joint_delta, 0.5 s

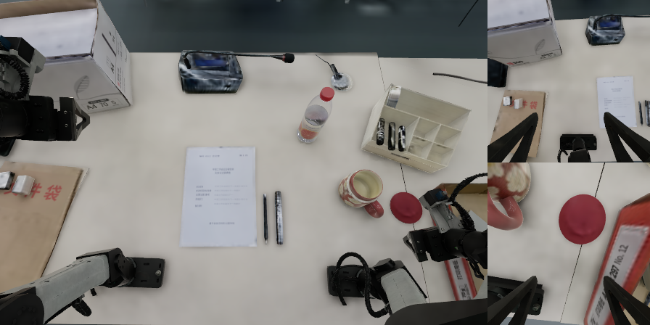R joints -59 63 37 -58 -9 -73, 113 -444 71, 19 -1 -98, 25 -97 5, 93. L joints 12 77 99 -84 5 11, 273 352 323, 48 1 -88, 0 -100 -1, 94. Camera 54 2 728, 34 2 -94, 4 -100 0

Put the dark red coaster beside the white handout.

R613518549445550845501
